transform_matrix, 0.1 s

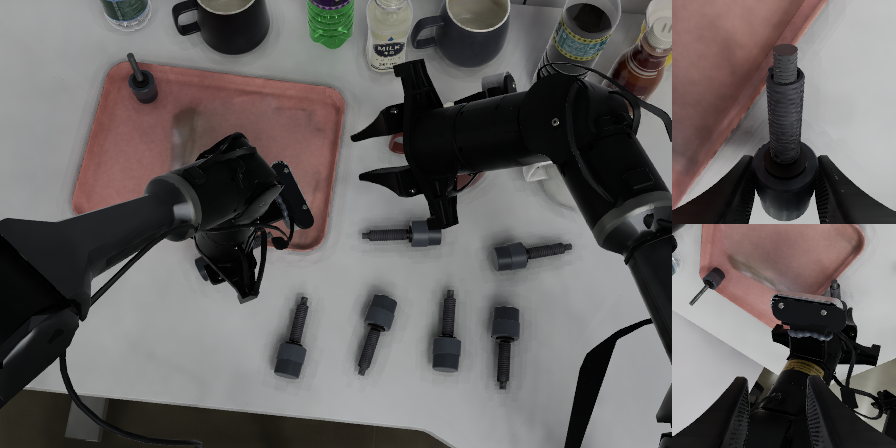R 345 -21 247, 13 66 -74, -84 -32 -44, 29. L 288 143 38, -8 22 -97, -84 -54 -5, 32. Camera 21 -26 950, 34 4 -94, 12 -99 0
right matrix: 0.532 -0.836 0.133 0.345 -0.674 -0.324 0.663 -0.021 -0.512 -0.443 -0.736 0.247; gripper: 0.029
left matrix: 0.539 -0.838 -0.083 0.288 -0.811 -0.543 0.217 0.143 -0.227 -0.049 -0.973 0.038; gripper: 0.032

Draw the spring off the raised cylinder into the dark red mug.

left matrix: 0.448 -0.862 0.239 0.298 -0.894 -0.433 0.115 0.132 0.004 -0.265 -0.964 0.073; gripper: 0.018
